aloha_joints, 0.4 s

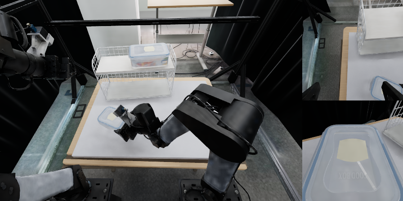R joints 48 104 32 43 -15 -8, 254 117 62, 37 81 -45, 91 -42 0, 82. L joints 19 71 83 -59 13 14, 321 300 309, 70 0 -72, 0 -100 0, 94. Camera -55 -34 585, 65 2 -76, 1 -100 -2
[0.337, 1.245, 1.440, -1.024, 0.232, 0.237, 0.99, 0.837, 1.812, 0.566, 0.753, -0.270, -0.147, 0.86]

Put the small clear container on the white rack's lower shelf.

[0.337, 1.245, 1.440, -1.024, 0.232, 0.237, 1.00, 0.791, 1.753, 0.613, 0.662, 0.020, 0.011, 0.44]
